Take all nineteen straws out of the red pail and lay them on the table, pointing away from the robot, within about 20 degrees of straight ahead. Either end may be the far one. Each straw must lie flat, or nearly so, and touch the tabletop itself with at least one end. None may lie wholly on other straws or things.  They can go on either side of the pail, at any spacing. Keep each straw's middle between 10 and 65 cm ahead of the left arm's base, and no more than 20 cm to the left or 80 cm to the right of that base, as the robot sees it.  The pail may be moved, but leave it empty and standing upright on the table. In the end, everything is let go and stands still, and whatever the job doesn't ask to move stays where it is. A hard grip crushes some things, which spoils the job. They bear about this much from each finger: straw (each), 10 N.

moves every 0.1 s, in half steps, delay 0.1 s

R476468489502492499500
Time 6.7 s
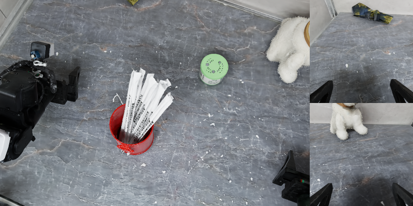C570 R585678279532540586594501465094 L441680339519548586597503477094

R451434477504484500500
R426426475506480499500
R414446476504482498500
R416492475492484501500
R421516473486490502500
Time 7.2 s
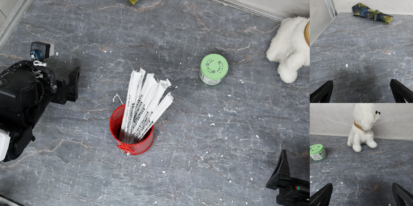C570 R573662277522531593597501476094 L441680339519548586597503477094

R428508474490496502500
R430500478494498502500
R430502480496500502500
R434504482496502500500
R436504484497504499500
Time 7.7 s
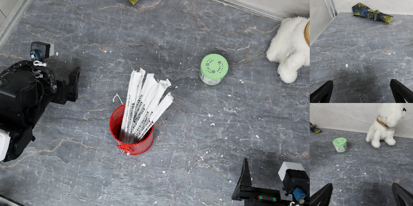C570 R554662274511534593599501488094 L441680339519548586597503477094

R438500487500504500500
R438496492503506501500
R438494496503506501500
R434490502504506500500
R433484507509506501500
